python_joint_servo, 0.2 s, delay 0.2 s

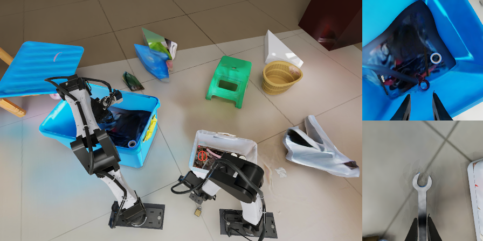R joints 60 113 28 5 8 -4, 146 -20 34, 21 11 -97, 88 -46 14, 10. L joints 32 112 115 -86 19 77, 359 394 348, 27 -20 -94, -70 -71 -5, 26. Camera -107 45 1030, 57 4 -82, 7 -100 0
right.servo_j([1.043, 1.964, 0.497, 0.089, 0.136, -0.066])
right.gripper.move(0.010)
left.servo_j([0.567, 1.956, 2.005, -1.503, 0.337, 1.340])
left.gripper.move(0.026)

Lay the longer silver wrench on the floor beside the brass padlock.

right.servo_j([1.048, 2.046, 0.506, 0.165, 0.127, -0.089])
right.gripper.move(0.000)
left.servo_j([0.582, 1.970, 2.001, -1.512, 0.343, 1.337])
